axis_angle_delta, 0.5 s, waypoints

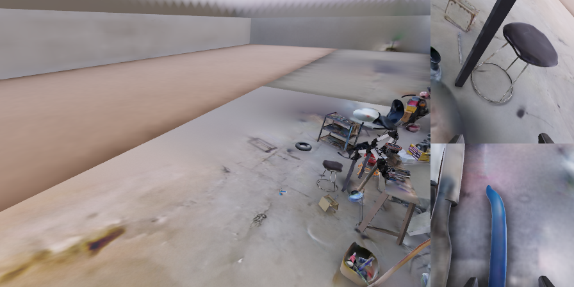R 508 -617 762, 67 23 -71, 39 -92 7, 46. L 107 124 631, -31 -88 -35, -86 10 50, 54. Camera 933 -3725 2513, -70 52 -49, 59 80 0

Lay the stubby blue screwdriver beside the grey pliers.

right position: -2.7 1.6 13.0; rotation: -0.63 -0.77 0.02 9.0; gripper: 4.7
left position: 0.0 0.0 0.0; gripper: 5.4
